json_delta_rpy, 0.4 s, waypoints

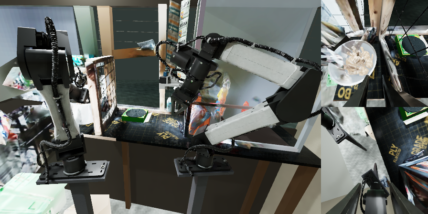R 70 -129 200, 21 30 -93, 82 -57 0, 60. L 332 291 140, 73 -21 -65, -27 -96 1, 30. Camera -415 -2 407, 92 -12 -37, -11 -99 5

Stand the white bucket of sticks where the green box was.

{"right": {"position": {"x": -0.1, "y": -0.2, "z": -0.1}, "grip": 0.64}, "left": {"position": {"x": 32.8, "y": -10.3, "z": 3.3}, "rotation": {"roll": 2.4, "pitch": 5.7, "yaw": -0.6}}}
